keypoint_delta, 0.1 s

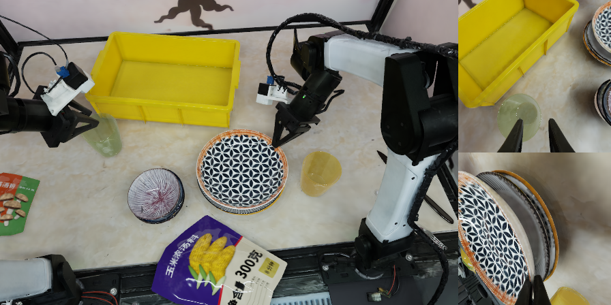R 112 631 401, -48 80 -37, 64 61 47, 4. L -288 541 401, 53 71 47, 60 8 -79, 25. Camera 715, 0 86 51, 100 0 0

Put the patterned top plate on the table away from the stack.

R500502501501502502495497498 L500500500503500497497499504
